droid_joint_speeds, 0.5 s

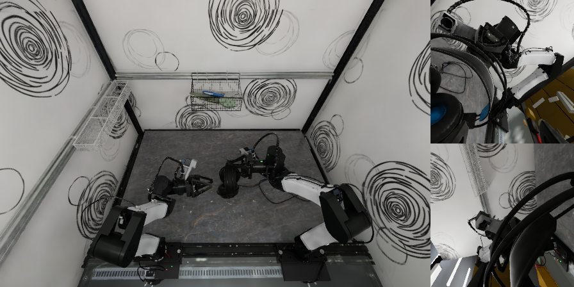R joints 24 88 45 36 -63 94, 287 -10 251, 5 100 -5, -19 -4 -98, 29. L joints -15 77 18 75 70 -63, 212 82 242, 6 -99 9, -67 2 74, 74. Camera -131 59 899, 65 0 -76, -1 -100 0

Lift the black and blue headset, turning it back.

[0.00, 0.01, 0.00, 0.01, -0.01, 0.01, 1.00, 0.00, -0.01, 0.00, 0.01, 0.00, 0.04, 0.20]
